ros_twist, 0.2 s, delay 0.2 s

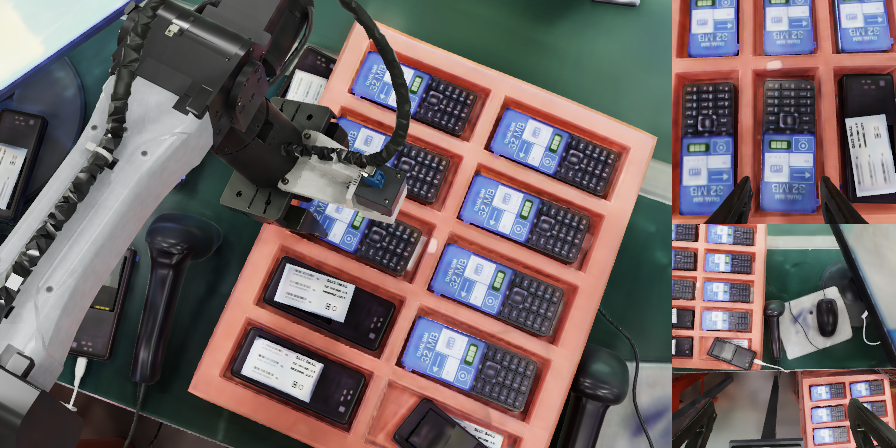R 277 -248 322, 48 -2 -88, -2 -100 1, 93. L 463 50 113, -3 -51 -86, -100 8 -2, 49. Camera 282 -24 815, 23 8 -97, 34 -94 0

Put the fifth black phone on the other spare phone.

right_twist: {linear: {x: 0.000, y: 0.000, z: 0.000}, angular: {x: 0.00, y: 0.00, z: 0.00}}
right_gripper: {position: 0.093}
left_twist: {linear: {x: -0.013, y: -0.028, z: 0.000}, angular: {x: 0.09, y: 0.00, z: 0.01}}
left_gripper: {position: 0.049}
